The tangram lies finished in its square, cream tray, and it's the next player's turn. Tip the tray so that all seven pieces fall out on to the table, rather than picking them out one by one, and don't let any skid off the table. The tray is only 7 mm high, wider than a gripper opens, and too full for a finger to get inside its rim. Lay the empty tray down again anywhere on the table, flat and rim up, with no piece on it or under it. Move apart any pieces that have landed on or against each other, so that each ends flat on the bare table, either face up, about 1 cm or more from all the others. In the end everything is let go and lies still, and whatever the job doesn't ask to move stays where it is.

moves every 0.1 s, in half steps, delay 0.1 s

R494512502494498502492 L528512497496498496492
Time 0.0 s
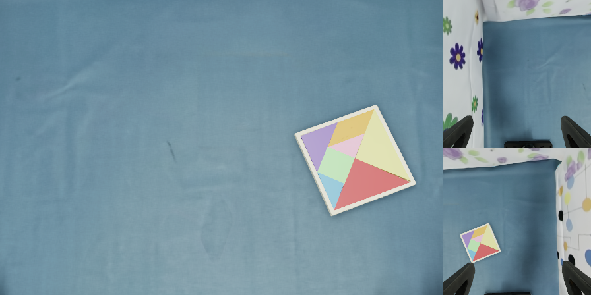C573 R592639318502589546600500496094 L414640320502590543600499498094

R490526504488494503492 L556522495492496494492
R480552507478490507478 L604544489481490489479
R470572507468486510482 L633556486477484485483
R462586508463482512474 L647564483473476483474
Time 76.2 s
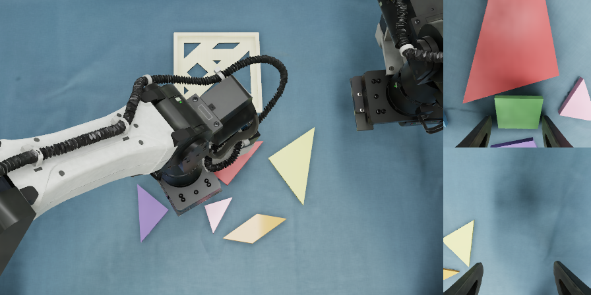C573 R559690319500600509600500508076 L490712301499600499550500414051

L500508500500500500480
L500458494500500500489
L497406488498500502490
L498400460500500500490
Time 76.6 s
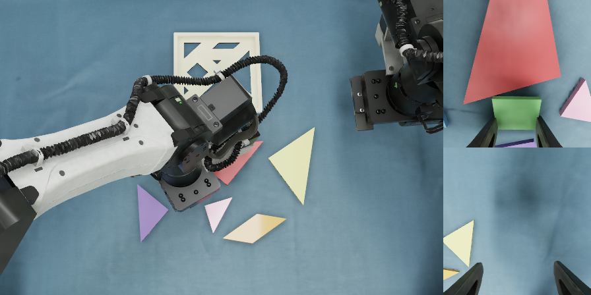C573 R559690319500600509600500508076 L490711301498600499550500414040

L499402434
L491434406
L485468393
L479506397496498506490
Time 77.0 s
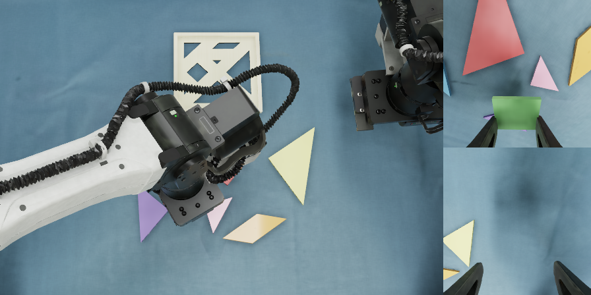C573 R559690319500600509600500508076 L491701293501600501549501413040

L484522409498496504490
L493524444
L507518478504494492490
L518508501505494488490
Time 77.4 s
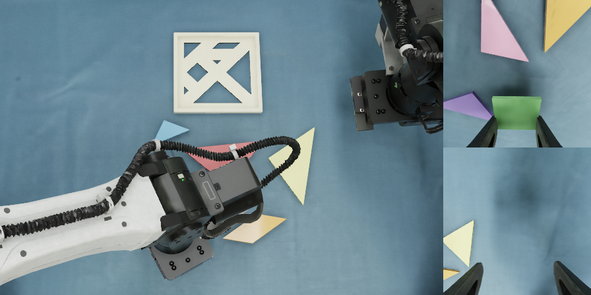C573 R559690319500600509600500508076 L486707279493600497549501413040

L520504505505496488490
L516500503504498490520
L512498501504500494520
L508462500502500494513
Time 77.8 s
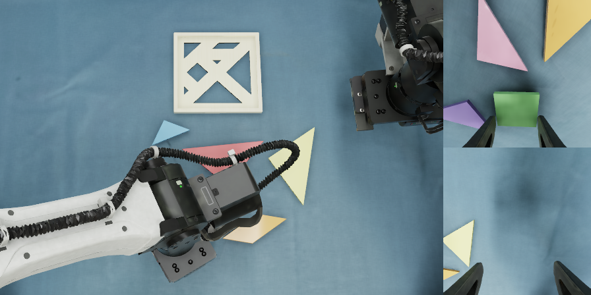C573 R559690319500600509600500508076 L488709279496600499550501414052

L506426500
L483400527502488496500
L460382552506476494500
L428398582506464494500
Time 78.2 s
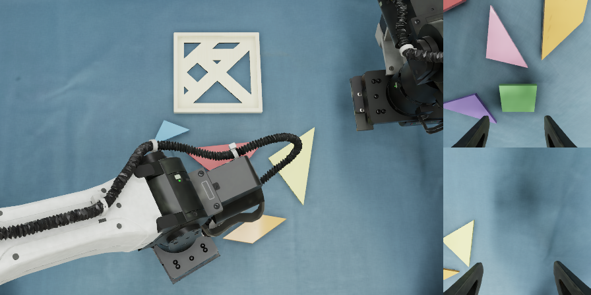C573 R559690319500600509600500508076 L488703281498600499553501415058

L404424589504462498500
L398446591502464500500
L402456593502470500500
L406458595506472498500
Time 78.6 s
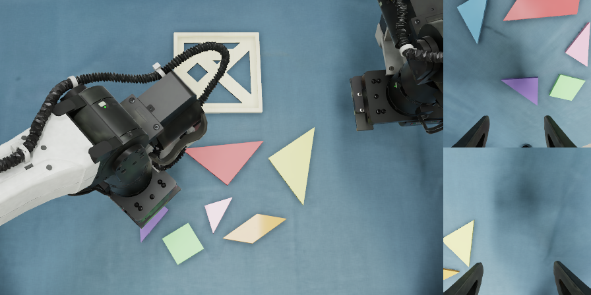C573 R559690319500600509600500508076 L473696297499600500574500432058

L411458598508474496500
L418464592508478496500
L426470586508482498500
L447478563504490498500
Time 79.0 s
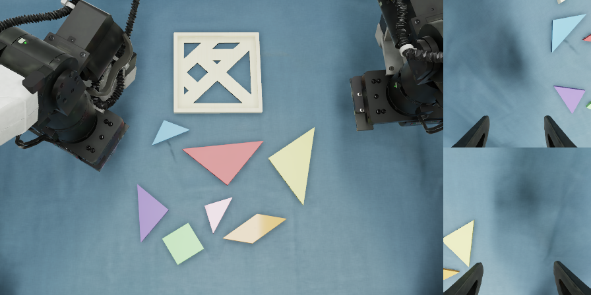C573 R559690319500600509600500508076 L458693313501600503586501450058

L464482546502496500500
L485480529
L495480518504506500500
L500480510504506500500
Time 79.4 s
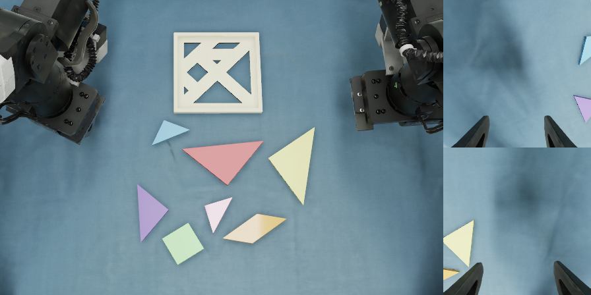C573 R559690319500600509600500508076 L452693320501600503590501455058

L500480506
L500480506
L500480506
L500482506
L498486502
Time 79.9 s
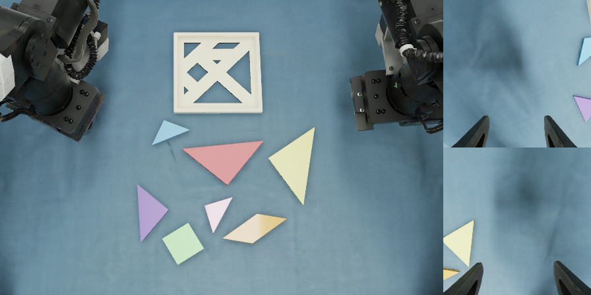C573 R559690319500600509600500508076 L452692321501600504589501454058

L498492498
L496494498
L498494500
L498494500
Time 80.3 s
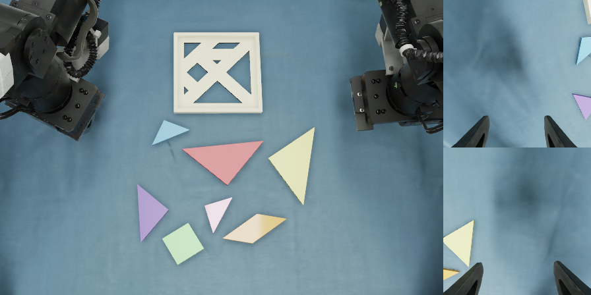C573 R559690319500600509600500508076 L452691321501600504588501453058

L500496502
hold
hold
hold
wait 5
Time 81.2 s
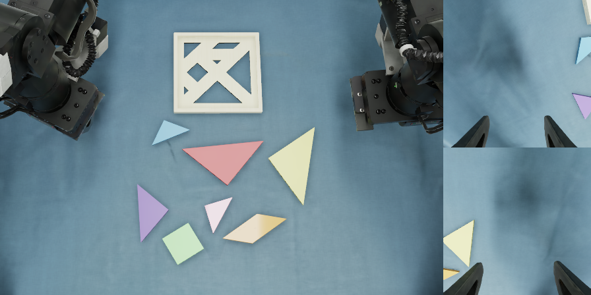C573 R559690319500600509600500508076 L452690321501600504588501453058

hold
hold
hold
hold
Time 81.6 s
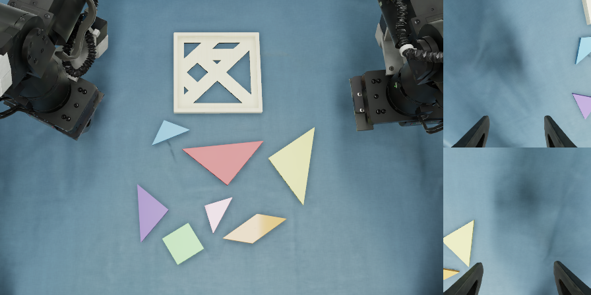C573 R559690319500600509600500508076 L452690321501600504588501453058

hold
hold
hold
hold
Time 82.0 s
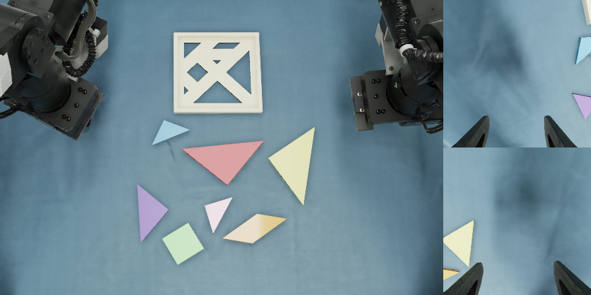C573 R559690319500600509600500508076 L452690321501600504588501453058

done
